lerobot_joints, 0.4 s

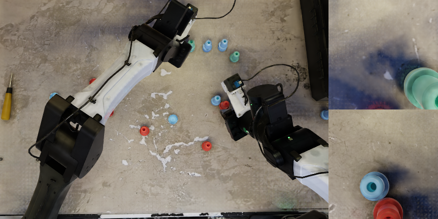R joints 21 82 36 -11 -4 -5, 302 -170 43, 47 26 -84, 46 -89 -1, 39. L joints -35 145 123 -41 1 0, 488 -33 18, 36 -26 -90, -58 -82 0, 37. Camera 155 11 752, 21 -1 -98, -2 -100 1
{"right_j1.pos": 21.2, "right_j2.pos": 81.9, "right_j3.pos": 36.5, "right_j4.pos": -10.9, "right_j5.pos": -4.2, "right_j6.pos": -4.6, "right_grip.pos": 42, "left_j1.pos": -35.2, "left_j2.pos": 144.8, "left_j3.pos": 122.8, "left_j4.pos": -41.4, "left_j5.pos": 0.7, "left_j6.pos": -0.1, "left_grip.pos": 39}

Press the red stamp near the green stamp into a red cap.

{"right_j1.pos": 21.5, "right_j2.pos": 85.4, "right_j3.pos": 36.2, "right_j4.pos": -6.3, "right_j5.pos": -3.6, "right_j6.pos": -4.2, "right_grip.pos": 43, "left_j1.pos": -35.2, "left_j2.pos": 144.8, "left_j3.pos": 122.8, "left_j4.pos": -41.4, "left_j5.pos": 0.7, "left_j6.pos": -0.1, "left_grip.pos": 39}
